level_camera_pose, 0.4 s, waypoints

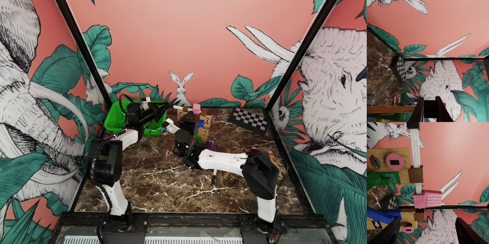R 41 587 511, 28 -1 96, 1 -100 -1, 73. L -84 603 617, 77 -1 64, 0 -100 -1, 16. Camera 879, 1 77 64, 100 -1 0
R510647378528499596501400499073 L479651404577499564500400499016

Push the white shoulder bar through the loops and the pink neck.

L478651404577499564500400499011
